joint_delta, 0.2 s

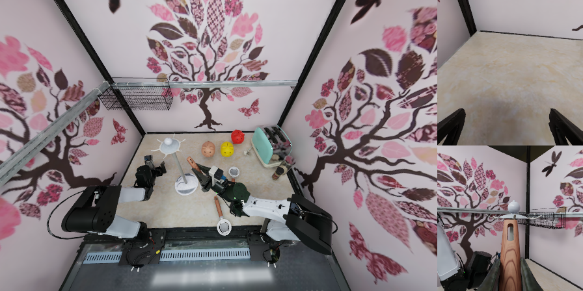R joints 57 78 29 75 -1 -1, 209 24 333, 47 77 43, 84 -54 3, 22. L joints -1 91 21 48 -9 -3, 387 335 84, 91 17 -37, 18 -98 -2, 95. Camera -58 -59 799, 64 -2 -77, -2 -100 0

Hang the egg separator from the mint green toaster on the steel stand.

R501499499492500501478
